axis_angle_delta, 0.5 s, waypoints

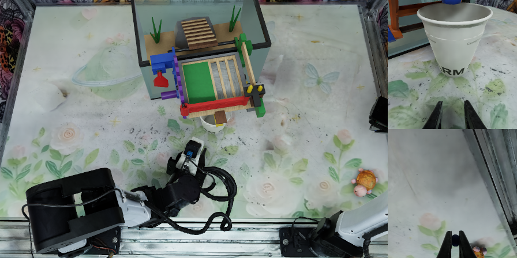R 291 -471 63, 1 0 -100, -50 -87 -1, 11. L 232 5 38, 85 -38 -37, -41 -91 0, 28. Camera -1 3 844, 34 2 -94, 1 -100 -2

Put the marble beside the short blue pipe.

right position: 8.5 11.1 10.9; rotation: -0.10 -0.46 0.88 29.9; gripper: 0.7
left gripper: 2.8
